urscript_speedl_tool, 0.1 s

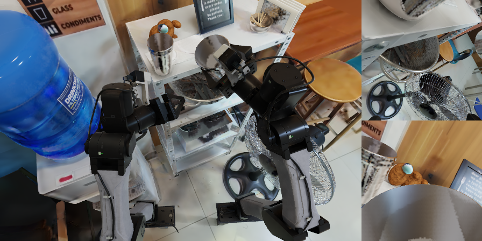R 82 377 396, -59 -3 81, 71 -48 51, 80. L -40 483 332, 62 42 67, 70 -69 -21, 81. Camera 458, -2 87 50, 100 2 0

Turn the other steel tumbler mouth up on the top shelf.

speedl(in_tool([0.037, 0.058, 0.113, 0.06, 0.14, 0.53]), a=5) # right
rq_move(146) # right
speedl(in_tool([0.000, 0.000, 0.000, 0.00, 0.00, 0.00]), a=5) # left
rq_move(28) # left
